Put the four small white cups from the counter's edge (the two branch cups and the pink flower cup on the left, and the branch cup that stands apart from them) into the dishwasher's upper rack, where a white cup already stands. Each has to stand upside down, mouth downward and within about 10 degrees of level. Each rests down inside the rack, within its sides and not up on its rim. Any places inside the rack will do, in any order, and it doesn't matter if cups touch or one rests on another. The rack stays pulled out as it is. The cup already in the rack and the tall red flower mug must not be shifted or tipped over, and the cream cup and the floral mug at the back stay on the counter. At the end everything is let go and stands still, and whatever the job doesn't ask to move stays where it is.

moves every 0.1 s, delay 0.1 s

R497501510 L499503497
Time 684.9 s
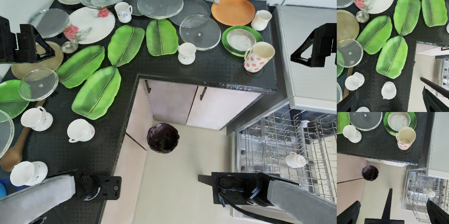C569 R576564306499587548600501500092 L426564310502587549600498498092

R495501519499499500500 L498506493
R488504539498499500500 L496511487499500501500
R481502555499499500500 L495511482
R472505565500500500500 L494515475501501502500
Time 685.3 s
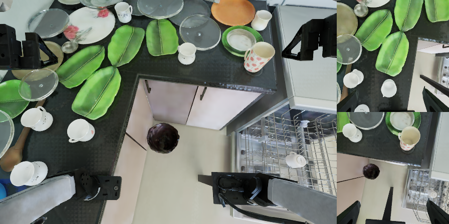C569 R573568314497590544600502502092 L425569308502589545600498499092

R466509568501501500500 L494521472
R460514565501502499500 L496527470500501501500
R457517562501502499500 L498532470
R453521556 L500535472500503500500
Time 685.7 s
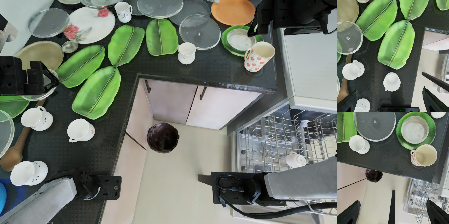C569 R561575336495591541600503507092 L422578298499590543600500502092

R451525553502503499500 L501537474500503500500
R448529547502503499500 L503539478500503500500
R447532544502502499500 L503541479501503500500
R446536538502502499500 L504542483501503499500
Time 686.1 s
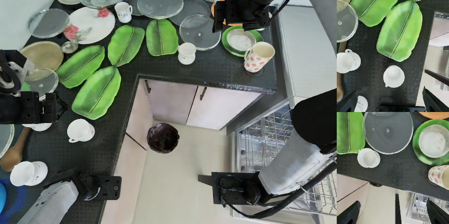C569 R543587352495592539600502508092 L421592289499591541600501502092

R445539535503502499500 L504540486501503499500
R450541529503503499500 L504535491501503499500
R455542524503503499500 L504531494502503499500
R470534518503503499500 L504522498502502499500
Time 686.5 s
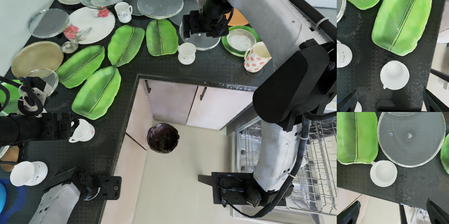C569 R525604362495592538600501510092 L421606284498592539600501502092

R481526514503503499500 L504516499502502499500
R492513509502503499500 L503508501503502499500
R498508504 L503503501503502499500
R498506502 L503499502503502499500
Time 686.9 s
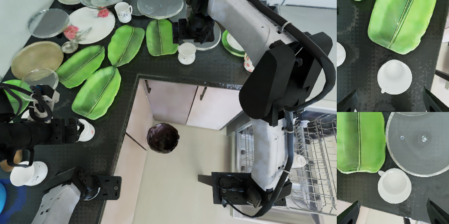C569 R519611366495591540600502508092 L422612283499592539600501501092

R498505502 L503498503503502499500
R498504502 L503498503503502499500
R498504502 L503498503503502499500
R497503502 L503499502
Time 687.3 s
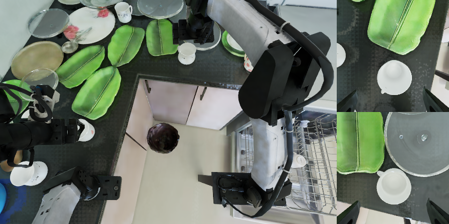C569 R519612366496592540600501507092 L422612283499592540600501500092

R497501501
R498498502
R499496502
R500496502
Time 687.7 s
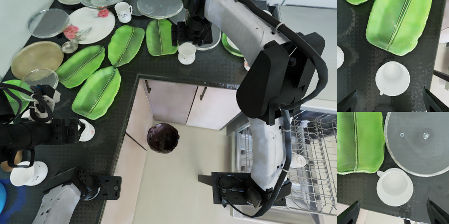C569 R518613366497592539600500507092 L423612283500591541600500499092

R500497502
R500496502
R500497501
R500497501
R500498501
R500498500
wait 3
R501510503 L500511502
R502520507 L501522505
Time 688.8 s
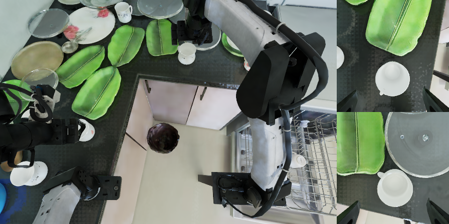C569 R518612367497591541600500507092 L422612284500591542600500499092

R503534507 L502533505
R506550504495500498500 L503538504497500499500
R507553499493500497500 L504533502496500499500
R507546496493500497500 L504527499496500499500
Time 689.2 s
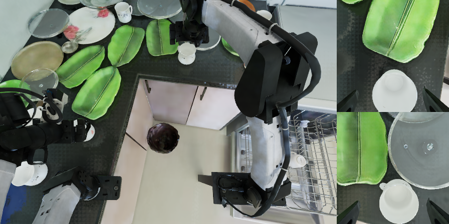C569 R516618371495589545600502507092 L422621286500590545600501499092

R507530495495500498500 L502515498497499500500
R507519496496500499500 L501507498
R507515495496500499500 L500503499
R507515495496500499500 L500502499
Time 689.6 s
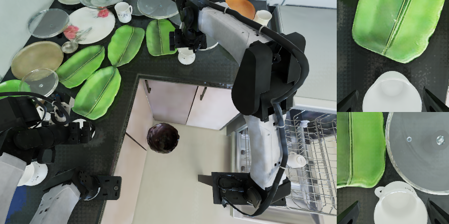C569 R516624371496590543600501507092 L423626286501590543600500498092

R507515495496500499495 L500503499498499500495
R507515495496500499495 L500503499498499500495
R506512496497500499491 L500502499498500500491
R504509497498500499491 L500501499499500501491
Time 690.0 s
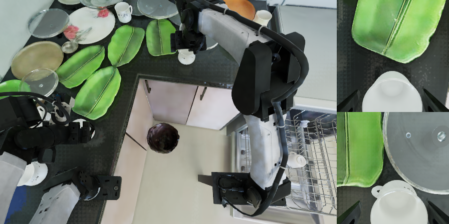C569 R517626371497591542600501506086 L423627286501591542600500499086

R501506498499499500491 L500501500500500501491
R500503499499499500491 L500500500500500500491
R500491497499499500491 L500495500500500500491
R500479496500500500491 L500491500500500500491
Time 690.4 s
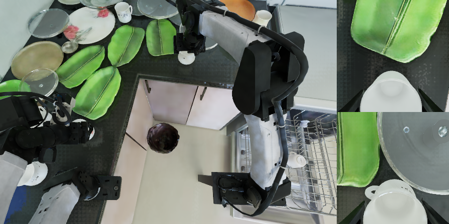C569 R518628370497591540600500507072 L423627286500591541600500499073

R496466492500491500491 L500481500500500500491
R493454490500482500495 L499472501501500500495
R487454491501469501495 L498460504504500501495
R484455495503460504495 L497450508506500502495
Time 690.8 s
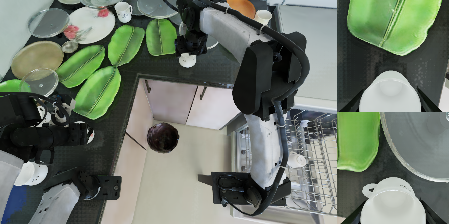C569 R519627364497595531599497516069 L424625283502593536600498499072

R482457495505454505506 L496442507507500502506
R482458493506450506500 L497437506506500502500
R480459493509451508500 L498437512508499501500
R479459493510452509500 L499440518509498499500
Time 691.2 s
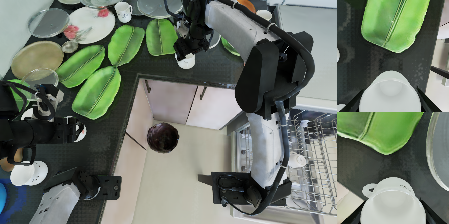C569 R516624360484596522583502555069 L424609283502593537600499499072

R480467494511457510500 L505457533512495494500
R481474497512462510500 L512472546515493489500
R485488501510474509500 L521484553516491483500
R489502500507484507500 L526488553515490479500
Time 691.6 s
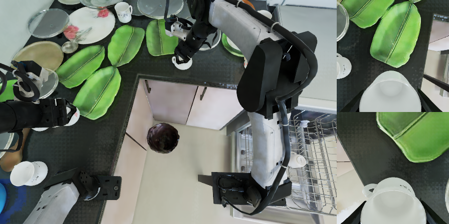C569 R513624359470594516555503583069 L424599294502587548600496503072

R492505499505492505500 L532492548513491476500
R494502498503495504500 L535498542510492474500
R496496496502497503500 L539502536507494472500
R497495495 L542501533506495471500
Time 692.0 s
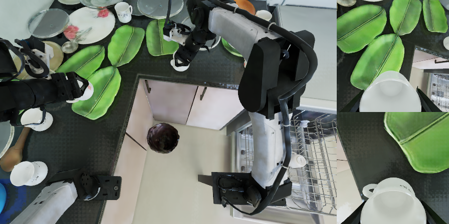C569 R511628360465592518547500588069 L432597312513576563597476508072

R497495495500499502522 L545501529505496471500
R497496495499499501522 L546501525503497470500
R500484495500499501512 L548502520501499470500
R503472496 L548501516500500470500
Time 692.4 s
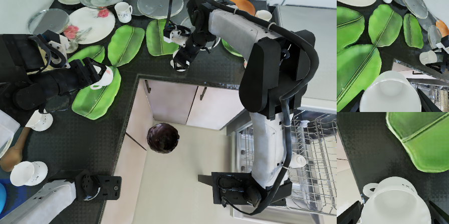C569 R511629359465592517546502589090 L445598324529564571587451508072

R508451496502501503500 L550501510498502470500
R512429501505503505500 L550500507497503470500
R510423511507515515500 L551500502495505470500
R507425519508526525500 L551501498494506471500
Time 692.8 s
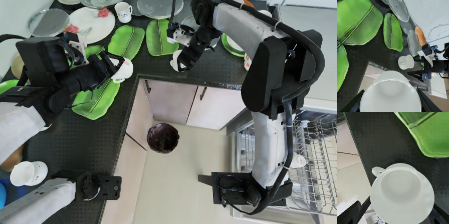C569 R515624355466593511548507587091 L461598330546551573570429505072

R505439515502534532500 L551500492492507471500
R505457504492536535500 L550500489491508472500
R504469496486535539500 L548499484490509472500
R504470492484534541500 L547500481488511473500
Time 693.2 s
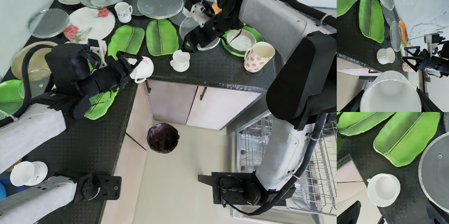C569 R520610363448579532570518569091 L477598329563537569548412503072

R506466485481531543500 L545500475487512474500
R507462481480528545500 L544499472486513475500
R507462474479524545500 L541499468485514477500
R507465467477520545500 L538499467484515478500
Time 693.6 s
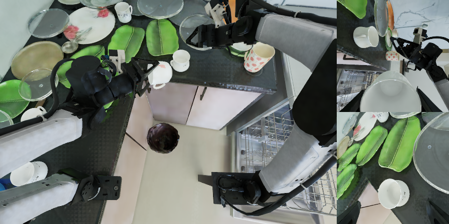C569 R524607361432559543573555540091 L491598323578523558524403506072

R506468458475515544500 L531499468485514482500
R506470453475512543500 L526499470486513485500
R503473445474507541500 L519498476489511488500
R501475440473504539500 L514498481491509491500
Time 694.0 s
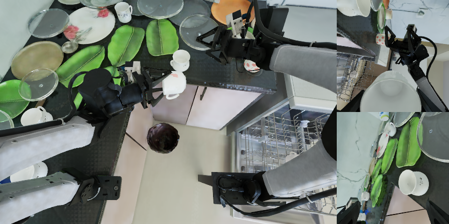C569 R529602350421536549549586516091 L501598314588513546507401515072

R497479433471500537500 L508499488494506495500
R495482429471497534500 L505498492497504497500
R489486426472495530500 L504497496499503498500
R485489425473494526500 L503497497500503499500
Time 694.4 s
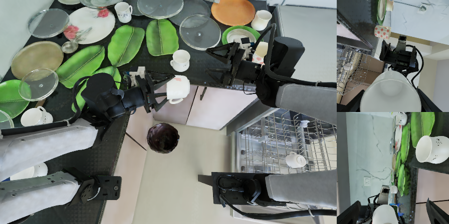C569 R529598330413516546516599496091 L503598311590511542502402522072

R481491439477494519500 L503497497501503499500
R480492455482495514500 L503496497501503499500
R484492475489496508500 L502497498
R491494488493498505500 L502497498
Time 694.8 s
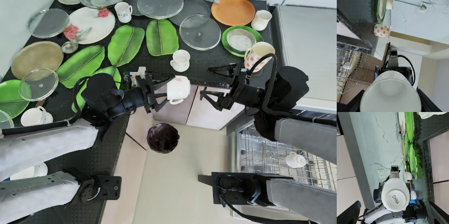C569 R525597312409507540499598479091 L503598310591511541502403522072

R495493495497499502500 L501497500
R495494496 L501497500
R496493497 L501497501
R496493497 L501497501
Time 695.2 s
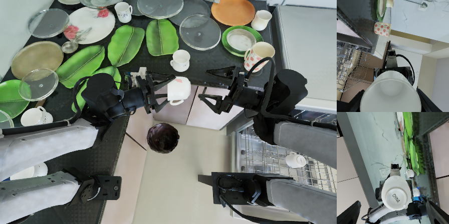C569 R524597310408507539496596474091 L503598309591511539502403522072

R497495498 L500497501
R498497499 L500498502
L500497502
L500498502
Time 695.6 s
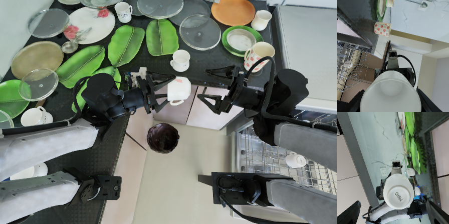C569 R523596309408507538496597474091 L504598309591511539502403522072

L500498502
L500498502
L500498502
R492501500 L500498502
R484503499501501499500 L500498501
R475505499502503498500
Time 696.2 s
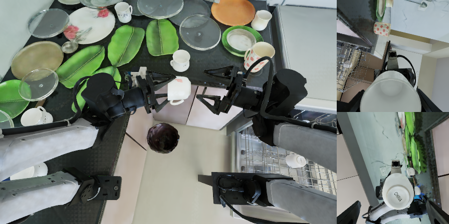C569 R521596309407507537497597474091 L504597310591510539502402522072

R470507500502505497500
R473506502502506497500
R477505505502508498500
R485504506502508498500
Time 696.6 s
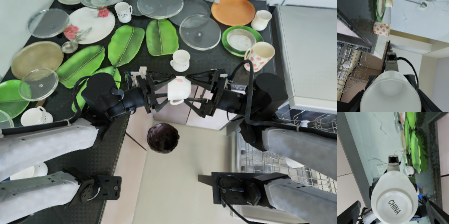C569 R510596306407508536499597477091 L504597310591510539501402522072

R490506506500507498500
R497506506499506499500
R500506505499505499500
R501506504499503499500
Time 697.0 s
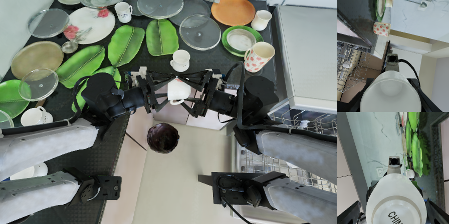C569 R506596307409508540499598479091 L504597310591510539501402522072

R501505503
R501505502
R501505502
R501504501
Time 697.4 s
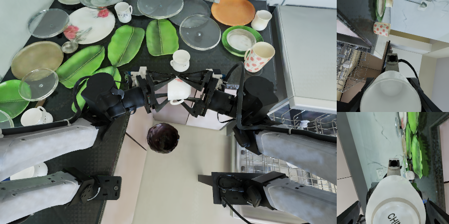C569 R506596307409508542499598479091 L504597310591510539501402522072

R501504501
R501502501
R500502501
hold
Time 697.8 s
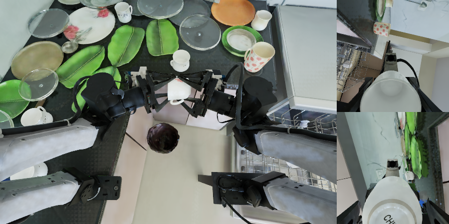C569 R506597308410509542500598478091 L504597310591510539501402522072

hold
hold
hold
R500500500500500500495
R500500500500500500495
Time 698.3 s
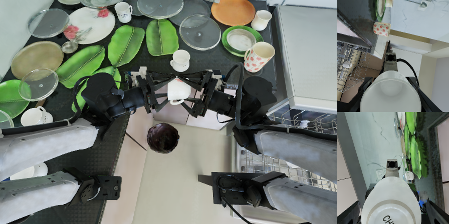C569 R506598308410509542500598478090 L504597310591510539501402522072

R500500500500500500491
R500500500500500500491
R500500500500500500491
R500500500500500500491
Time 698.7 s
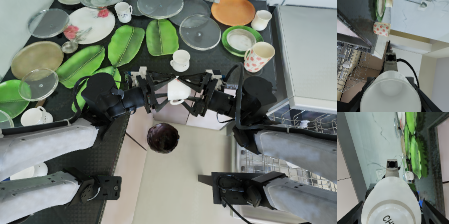C569 R506598308410509542500598478078 L504597310591510539501402522072

R500500500500500500491
R500500500500500500491
R500501499500500500491
R500501499500500500491
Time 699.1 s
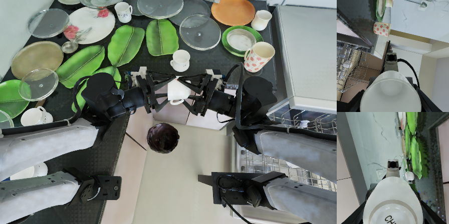C569 R506597308410509542499598479069 L504597310591510539502402522072

R500501499500500500495
R500501499500500500495
R500501499500500500495 L500500500501500500521
R500501499500500500506 L500500500500500500521
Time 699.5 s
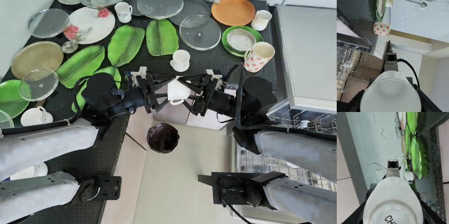C569 R506598308410509542499598479069 L504597310591510539501402522076

R510502503500501499500 L489500499500500500512
R520502507501503498500 L478502498
R539514513500507494500 L458503503502498504500
R555526518499511489500 L442504508506495507500
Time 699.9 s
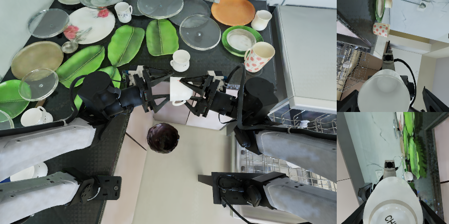C569 R510600309411511544500597476069 L500596311591510541501402522092

R565534515498513487500 L438509521512492515500
R566530511501511486500 L442520529514491523500
R568532503501510486500 L443518536517491528500
R568533497501509485500 L441509540522492531500
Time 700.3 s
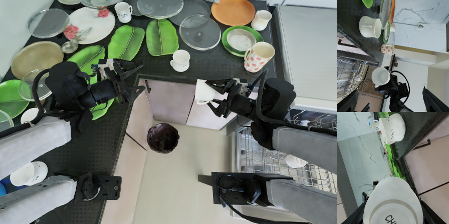C569 R533615314425530559508593463069 L478598321581521555513402517092

R567533489500509486500 L437511536520493534500
R566532483499508486500 L434516532517494537500
R567528479500508486500 L431518525514495538500
R569524479501508485500 L429517520512497540500
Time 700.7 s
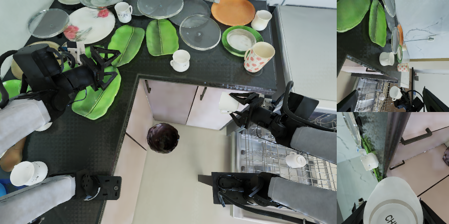C569 R558631309442548565511584448069 L456599333564534568542410506092

R572517481504508482500 L428517512508499540500
R577514483504507479500 L427517507506501540500
R579515479502506477500 L428516499503504539500
R580517474499505476500 L429516492500506539500
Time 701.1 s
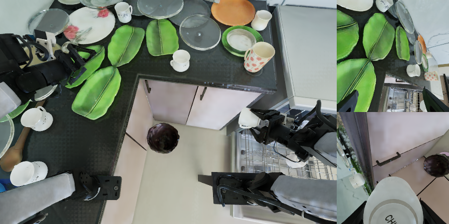C569 R580641298459560568511578438069 L432601336544551574572431505092

R579518468496502475500 L432514484497510537500
R579520464494501475500 L434513479495512536500
R577521459492499475500 L439513472493515533500
R574523454490498477500 L443513466491517531500
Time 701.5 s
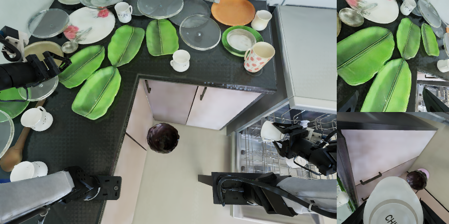C569 R605649286479573565520568430069 L409601329526567569591459505092

R571525450488495478500 L447513461490519528500
R570526448488493479500 L451512457489521526500
R568529447488490479500 L458513453488524522500
R567531447488488480500 L462514450487526520500
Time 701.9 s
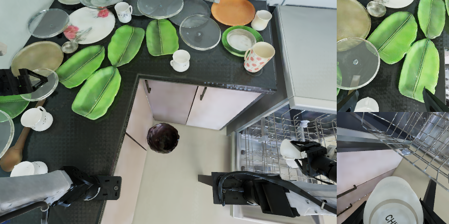C569 R627660269494584554532553421069 L392601315515580558599484496092

R565535448489486479500 L469519451488527516500
R566537450489484479500 L474523452488527513500
R566540453489482478500 L484531464491522508500
R566543456489481477500 L491536476494518504500
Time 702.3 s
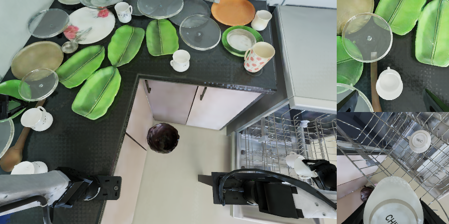C569 R646674252505590543550535420069 L381603299512589545597499476092

R562544462489480477500 L500531487495512499500
R558545466489480478500 L506527491496507496500
R546535475492483482500 L507522494496504494500
R536526482494486486500 L508520494497502494500
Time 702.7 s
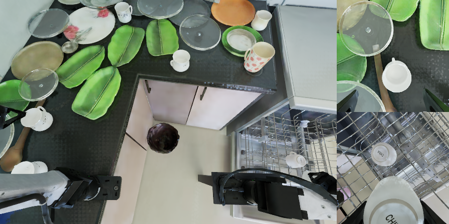C569 R664691240519592533569511429069 L378607296510591541594505465092

R524510489497491491500 L508519495497501493500
R518501494499495494500 L508519495497501493500
R514496496501498495500 L506515496498501494500
R513496496501500496500 L505509498499500496500
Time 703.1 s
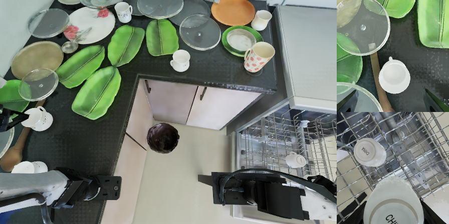C569 R669696238522592531577503436069 L379610295513591539593502464092

R511496496502501497500 L503503499
R510496497502501498500 L502501501
R509497497502501498500 L502500501
R505498500 L502500501
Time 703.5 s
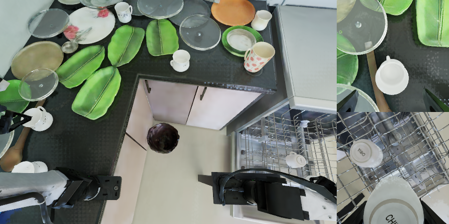C569 R671695237525592530577501436069 L379612294515591538593500464092

R501499502
R499500503
R500500502
hold
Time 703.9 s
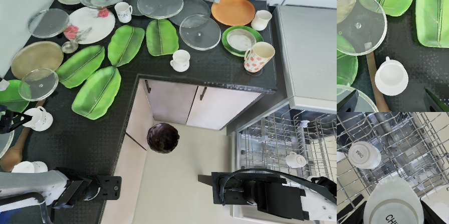C569 R672695237525591532577501436069 L380611294515591539593500464092

hold
hold
hold
R493500504499496500500 L500500500499505500500
R486500509499490500500 L499501500499509500500
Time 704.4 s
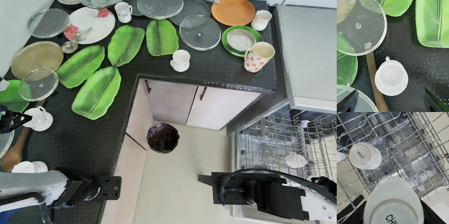C569 R672695237525591532577501436069 L380612294516591539593499464092

R470501517499480500500 L497502501500519501500
R456502524498471501500 L492499504502527504500
R450501528499466500500 L491507507504527506500
R454497531499463496500 L492518508505525506500
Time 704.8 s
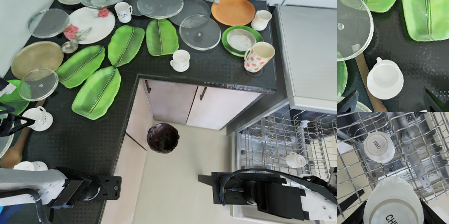C569 R662698240517592535587503450069 L381615293526591532586493450092

R467504525500469495500 L496525509505517505500
R479513518501475494500 L499530509504511504500
R494523511501484494500 L504526505502506502500
R492534508500490498500 L506521505500504501500
